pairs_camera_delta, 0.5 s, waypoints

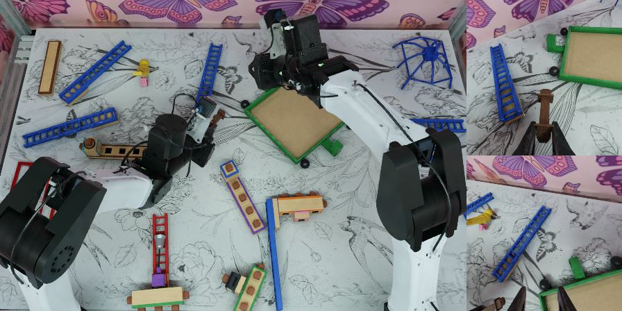R 55 -190 880, -46 -23 86, 88 -24 41, 31. L -53 -65 905, 47 -48 74, 81 56 -15, 18. Camera 866, 0 -40 -92

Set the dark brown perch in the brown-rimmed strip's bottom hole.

R: position x=+0 y=-1 z=-13 rotation rx=+1.1 ry=+0.5 rz=-1.1 grip=+1 | L: position x=-33 y=-6 z=-31 rotation rx=-5.3 ry=-12.5 rz=+7.4 grip=-18
